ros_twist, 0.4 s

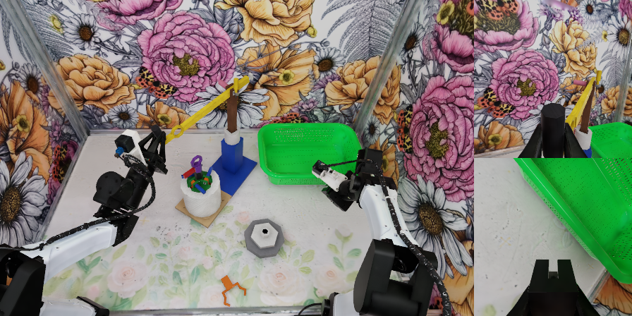R 346 -357 137, 53 11 -84, 67 -67 34, 36. L 391 144 340, 88 -33 33, -38 -92 11, 20. Camera -145 -50 876, 65 -1 -76, -2 -100 0

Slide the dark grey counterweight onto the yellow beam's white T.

right_twist: {linear: {x: 0.034, y: 0.033, z: 0.049}, angular: {x: -0.14, y: -0.22, z: 0.25}}
right_gripper: {position: 0.000}
left_twist: {linear: {x: -0.001, y: -0.002, z: 0.001}, angular: {x: 0.00, y: 0.00, z: 0.00}}
left_gripper: {position: 0.000}
